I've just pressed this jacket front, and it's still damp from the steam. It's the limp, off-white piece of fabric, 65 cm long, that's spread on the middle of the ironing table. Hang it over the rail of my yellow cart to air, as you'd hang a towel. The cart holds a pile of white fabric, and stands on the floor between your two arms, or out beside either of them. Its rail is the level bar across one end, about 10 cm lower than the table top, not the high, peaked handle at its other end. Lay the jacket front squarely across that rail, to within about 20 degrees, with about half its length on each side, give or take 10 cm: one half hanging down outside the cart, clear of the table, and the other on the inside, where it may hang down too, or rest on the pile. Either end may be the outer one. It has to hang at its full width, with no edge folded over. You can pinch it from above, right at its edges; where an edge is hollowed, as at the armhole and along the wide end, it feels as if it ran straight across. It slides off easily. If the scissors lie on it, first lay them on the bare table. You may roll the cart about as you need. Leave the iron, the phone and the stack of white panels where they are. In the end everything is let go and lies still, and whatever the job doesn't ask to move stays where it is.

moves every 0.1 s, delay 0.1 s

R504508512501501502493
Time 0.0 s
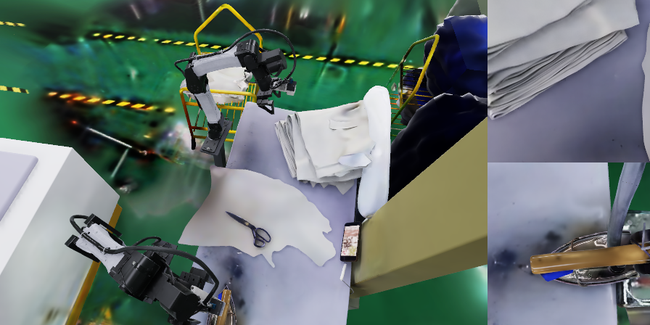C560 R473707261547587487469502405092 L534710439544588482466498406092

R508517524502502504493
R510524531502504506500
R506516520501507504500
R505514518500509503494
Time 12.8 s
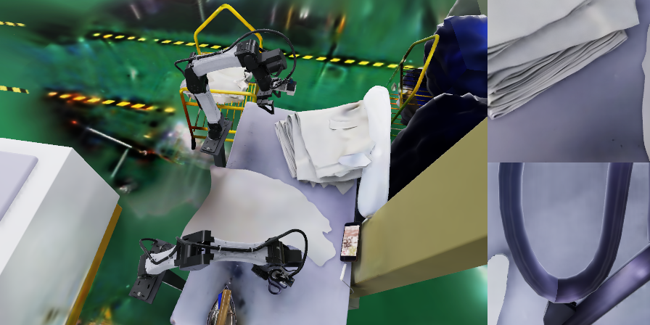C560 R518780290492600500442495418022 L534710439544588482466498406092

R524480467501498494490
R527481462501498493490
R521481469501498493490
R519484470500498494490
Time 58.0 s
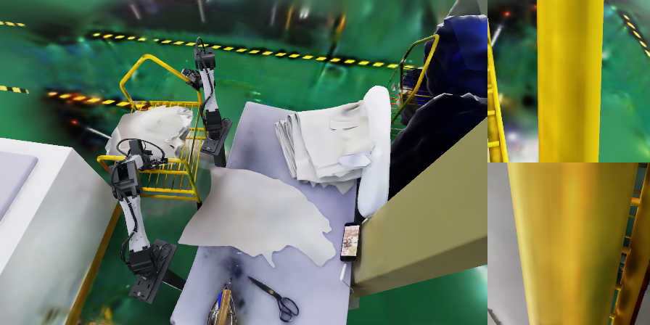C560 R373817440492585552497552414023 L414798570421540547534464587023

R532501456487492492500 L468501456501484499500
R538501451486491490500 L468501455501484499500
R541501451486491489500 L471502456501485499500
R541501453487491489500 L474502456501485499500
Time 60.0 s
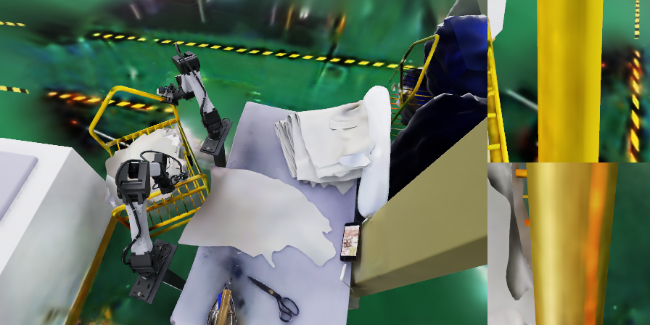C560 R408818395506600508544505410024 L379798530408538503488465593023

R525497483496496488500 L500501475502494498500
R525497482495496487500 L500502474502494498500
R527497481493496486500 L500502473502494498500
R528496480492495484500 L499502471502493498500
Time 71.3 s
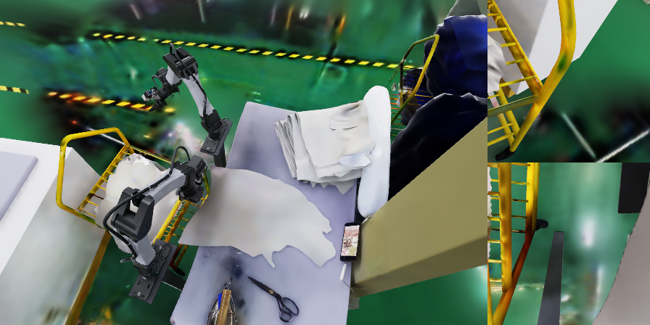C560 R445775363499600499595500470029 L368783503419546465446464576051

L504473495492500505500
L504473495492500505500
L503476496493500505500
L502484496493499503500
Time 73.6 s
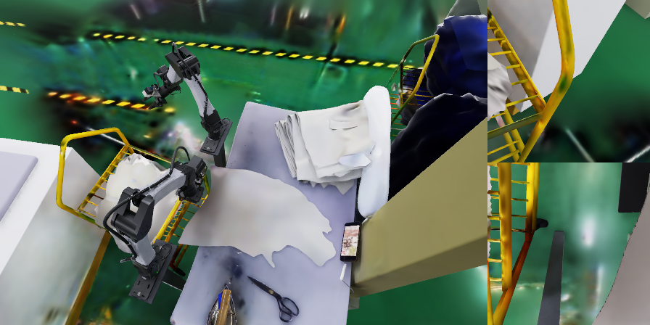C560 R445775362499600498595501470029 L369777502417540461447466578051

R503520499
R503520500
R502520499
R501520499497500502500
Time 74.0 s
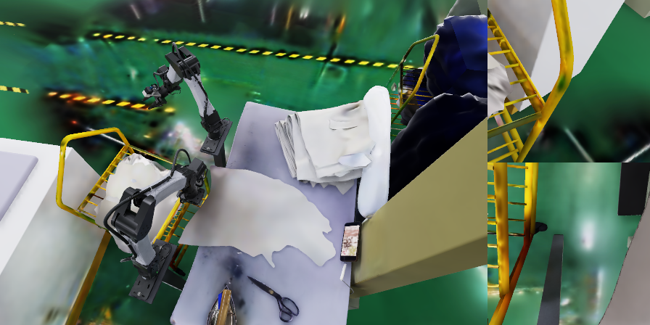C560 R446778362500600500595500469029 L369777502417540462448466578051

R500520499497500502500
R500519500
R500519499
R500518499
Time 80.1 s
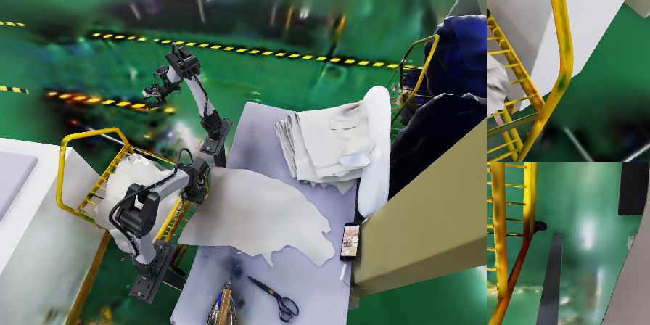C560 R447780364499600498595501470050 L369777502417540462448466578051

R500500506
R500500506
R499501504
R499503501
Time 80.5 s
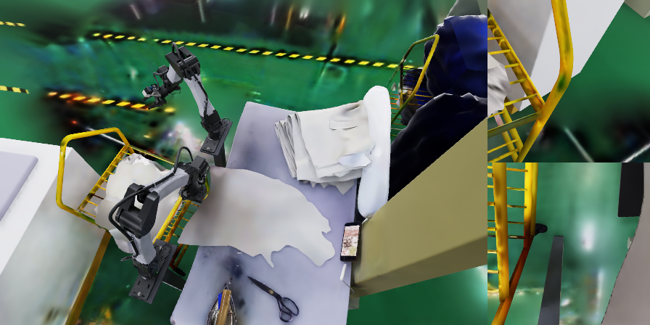C560 R447779366499600499595500469050 L369777502417540462448466578051

R499504499
R500503500
hold
hold
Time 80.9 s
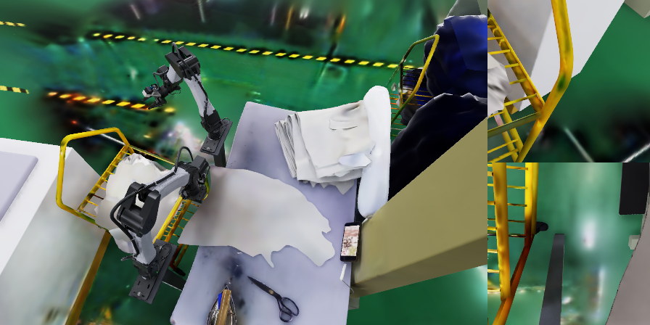C560 R447780366499600498595501469050 L369777502417540462448466578051

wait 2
R498504500
R497508500501499500500
R496511499
R495513497
R494513493
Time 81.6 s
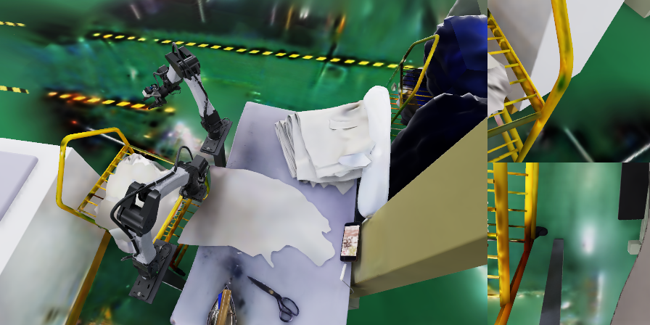C560 R447781367500600500595500469050 L369777502417540462448466578051

R495514492
R496514493
R496515493
R496513492
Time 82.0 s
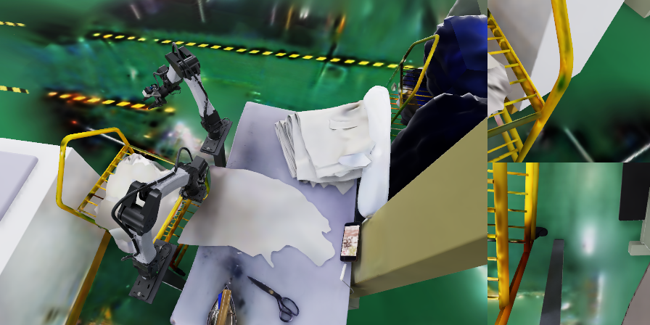C560 R447783367500600500595500469050 L369777502417540462448466578051

R496510492
R497508493498500501460
R497507493498500501460
R497507494499500501471
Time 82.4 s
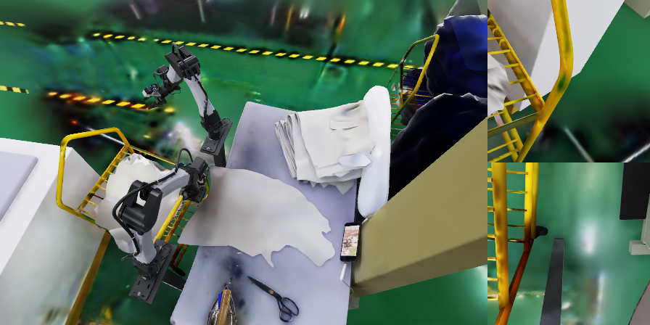C560 R446784367499600499595500469010 L369777502417540462448466578051

R498506494499500501489
R498503496499500501492
R499501497499500500492
R500500499500500500492
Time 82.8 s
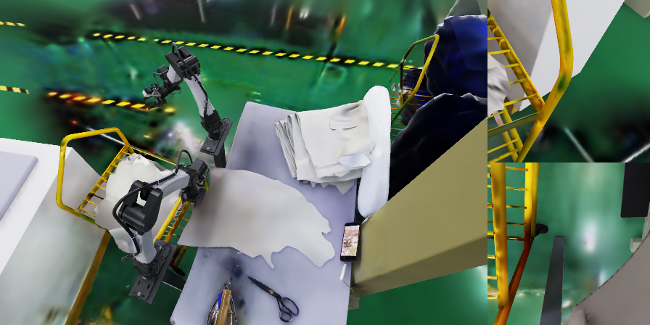C560 R446785366499600498595500469008 L369777502417540462448466578051

hold
hold
hold
hold
R492484502
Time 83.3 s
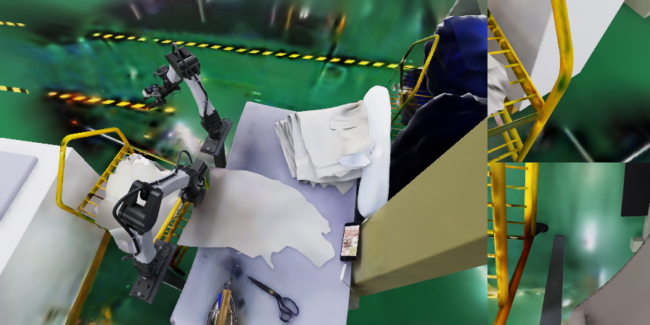C560 R446785365499600498595501469008 L369777502417540462448466578051

R484469505
R476456510502501500492
R471447517505504500492
R464454517507508503492
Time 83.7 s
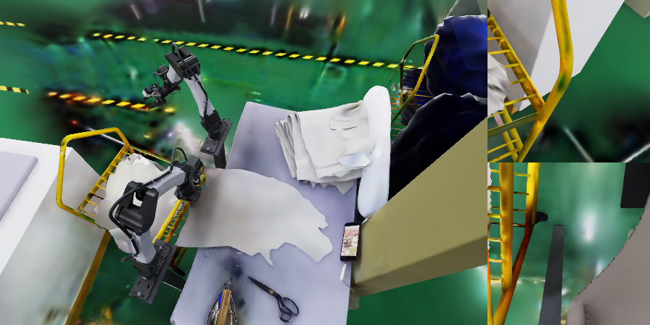C560 R439778365499600493596499473008 L369777502417540462448466578051

R461462518508510504492
R463467517508511505492
R461469518508511506492
R458471518508511507492
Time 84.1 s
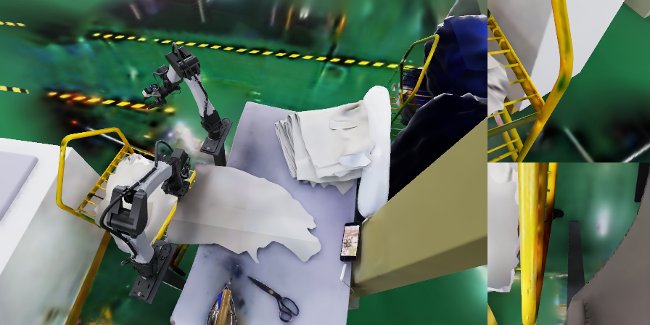C560 R427771368495600494595503468008 L369777502417540462448466578051

R455472518508511507492
R467475515508509506492
R466477517508509506492
R463480518507507507492
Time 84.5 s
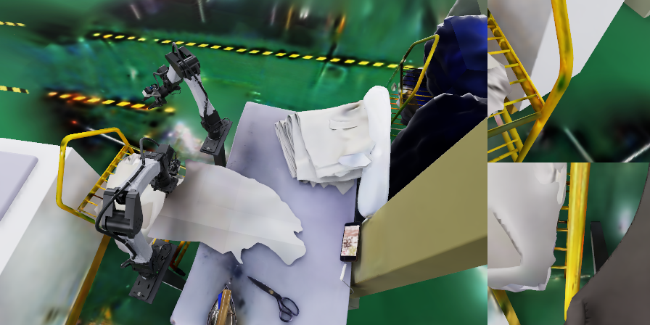C560 R416768371491600498592507462008 L369777502417540462448466578051

R456480521507507507492
R466481518507505506492
R466484519506505506492
R464487522506504506492
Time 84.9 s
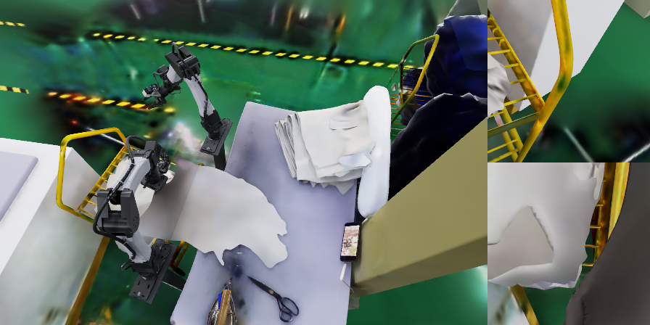C560 R405766374487599500591512460008 L369777502417540462448466578051

R459488526507504507492
R466490522505503506492
R466491521504503507492
R463491523505503507492
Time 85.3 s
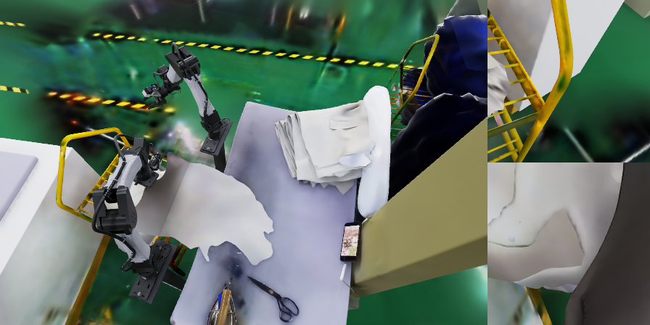C560 R394766379483598503590517459008 L369777502417540462448466578051

R456492525505502507492
R465492520505502506492
R466495520505502506492
R464497521505502506492
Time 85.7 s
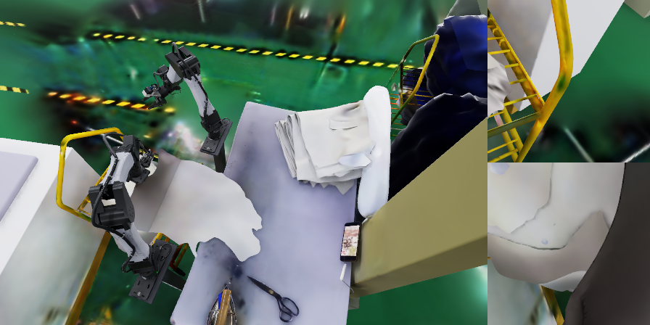C560 R383766383479597506589522459008 L369777502417540462448466578051

R458500524504502506492
R467498518503501505492
R469501518503502505492
R467505520504502505492
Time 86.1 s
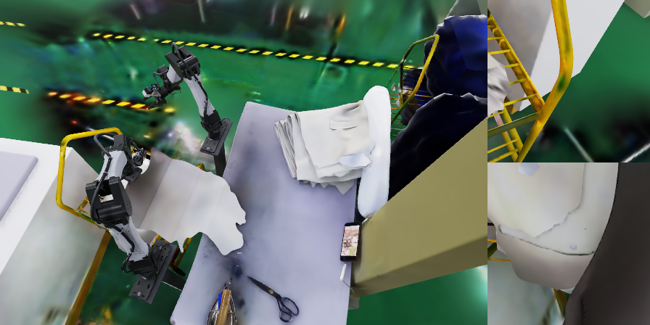C560 R373770387476597506588525459008 L369777502417540462448466578051

R462510524505502505492
R470506517503501504492
R471507516503501504492
R468507520504501505492
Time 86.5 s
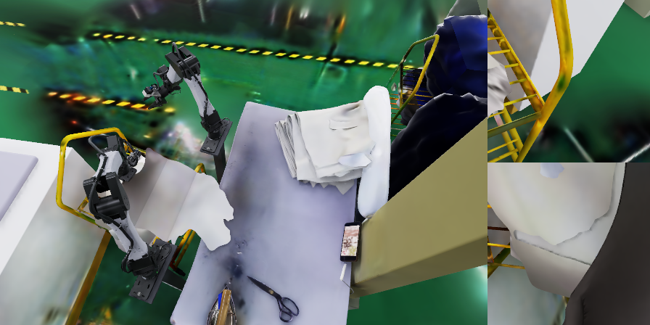C560 R364776391474596508587527459008 L369777502417540462448466578051

R462512522504501505492
R469509516503500504492
R471511515503501504492
R470513518504501504492
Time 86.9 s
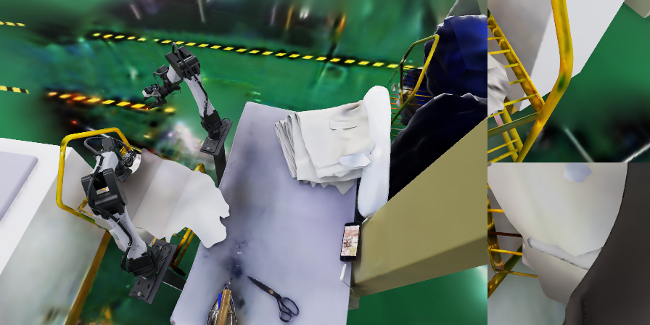C560 R356783394472595509586529459008 L369777502417540462448466578051

R469516520504501504492
R474525514502501503492
R481530512502501503492
R488527511502501502492
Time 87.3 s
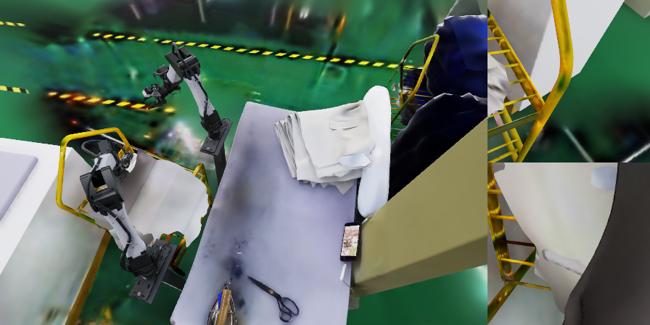C560 R348793398469594511585533459008 L369777502417540462448466578051

R493529507
R495531504
R497534501
R499526497
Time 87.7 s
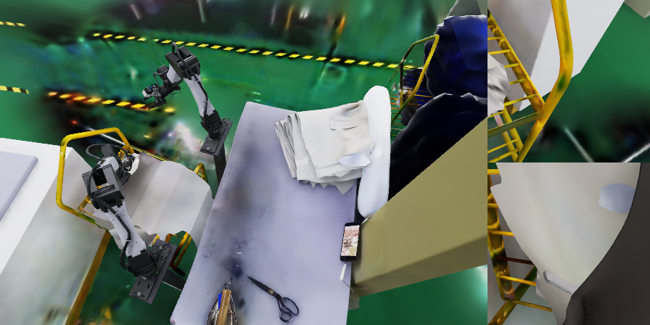C560 R347803401468594514584535459008 L369777502417540462448466578051

R499521498
R497516502
R497516502
R498517500
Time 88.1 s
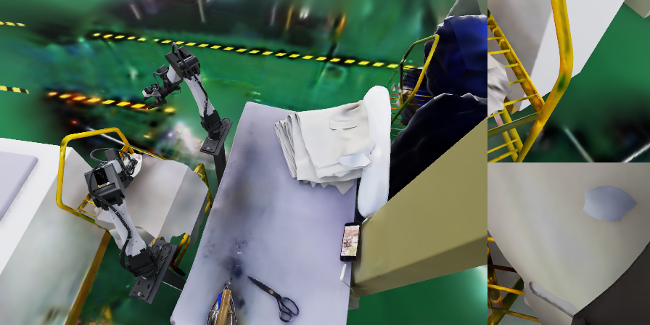C560 R347809400468594513584534458007 L369777502417540462448466578051

R498514500
R498512500
R498510501
R498510501
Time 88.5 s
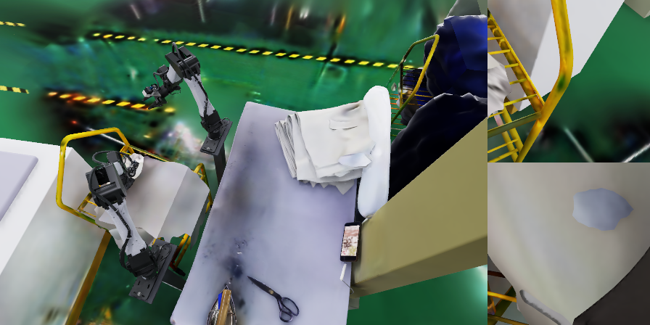C560 R347813400469594513584534458007 L369777502417540462448466578051

R498510501
R498509501
R498506501
R498503501
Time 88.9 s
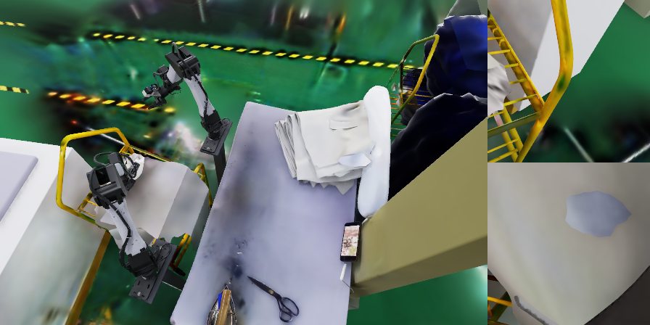C560 R347816399469594513584534458007 L369777502417540462448466578051

R498502501
R498502502
R498502501
R498501501
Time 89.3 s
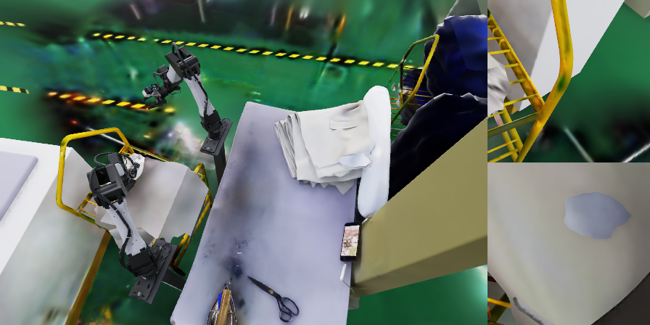C560 R348817399469594513584534458007 L369777502417540462448466578051

R498499501
R498498502
R498498501
R498498502
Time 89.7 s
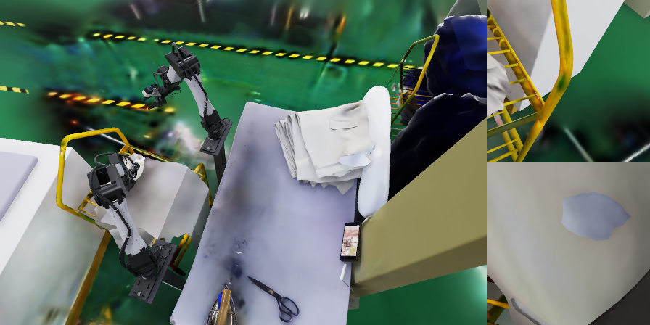C560 R348817399469594513585534459007 L369777502417540462448466578051

R498498502
R498498501
R498498501
R498498501
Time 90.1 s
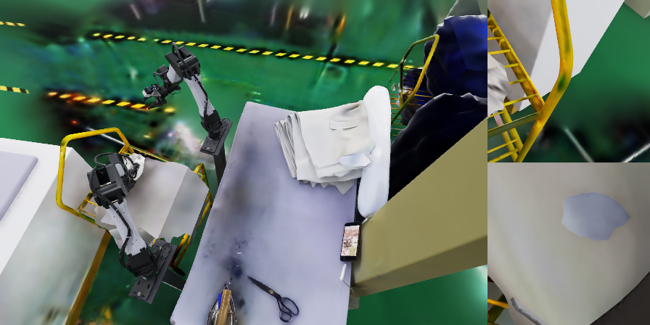C560 R347817399469594513585534459007 L369777502417540462448466578051

R499499501
R499498502
R499498502
R499499502
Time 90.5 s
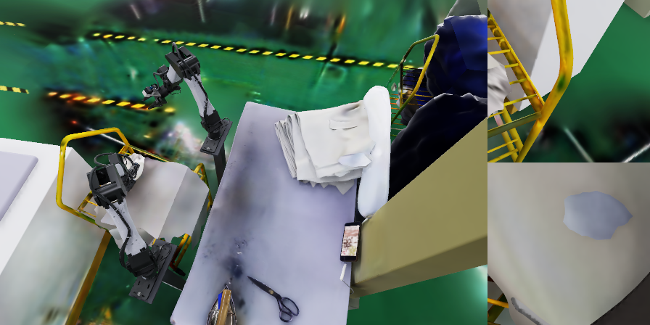C560 R347817399469594513585534459007 L369777502417540462448466578051

R499498502
hold
hold
hold
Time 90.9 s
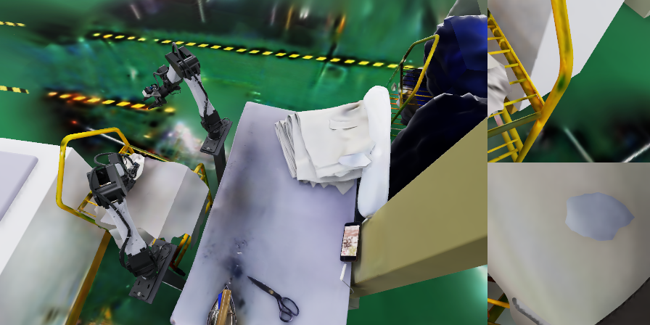C560 R347816400468594513585534459007 L369777502417540462448466578051

hold
hold
hold
hold
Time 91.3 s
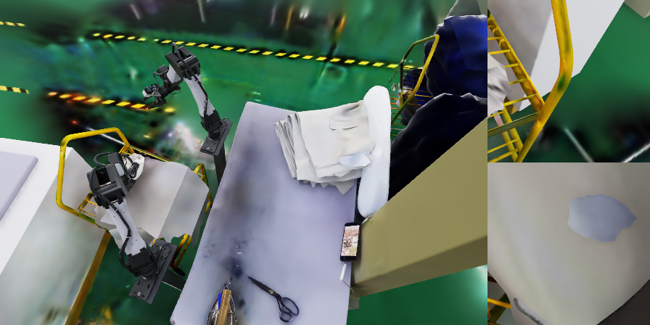C560 R347816400468594513585534459007 L369777502417540462448466578051

hold
hold
R500500500500500500534
R500500500500500500534
R501501499500500500523
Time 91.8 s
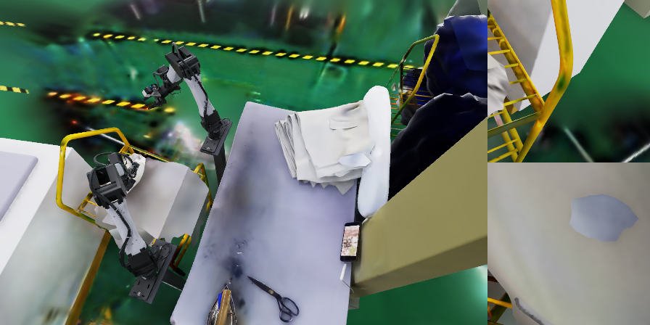C560 R347816400468594513585535460039 L369777502417540462448466578051

R502502499
R502502499
R502502499
R506483498
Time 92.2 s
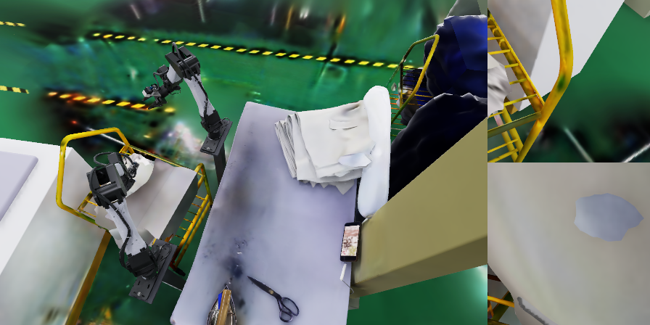C560 R346816400467594513585535460040 L369777502417540462448466578051

R509465497
R511447497
R509431502503500501500
R509426505505500502500
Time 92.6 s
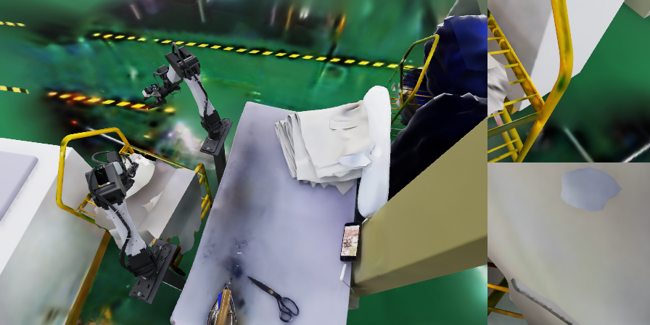C560 R348807397469595509586532459040 L369777502417540462448466578051

R512430504504501502500
R510451505504501502500
R506469508504501502500
R504481507503501502500
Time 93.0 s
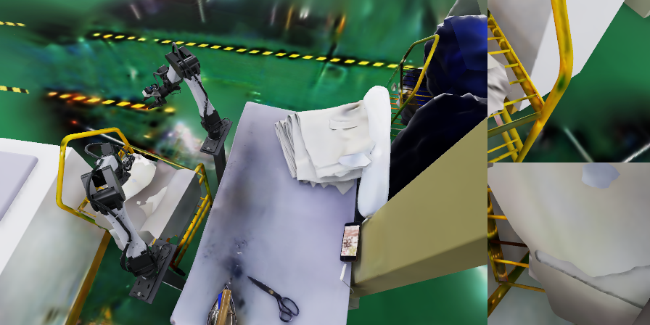C560 R350793397469594511585533459040 L369777502417540462448466578051

R504484506
R504484506
R504484506
R503485507503500501500
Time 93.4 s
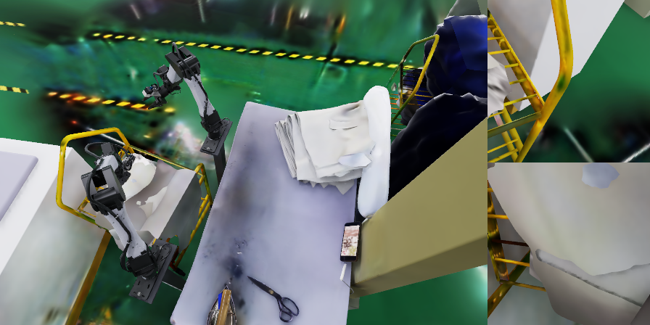C560 R351792397469594510585533459040 L369777502417540462448466578051

R500487505503500501500
R499492503
R500497500
R500501499
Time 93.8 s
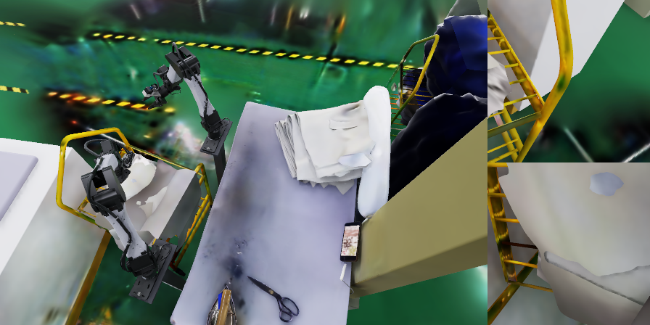C560 R351789398468594513585535460040 L369777502417540462448466578051

hold
hold
hold
hold
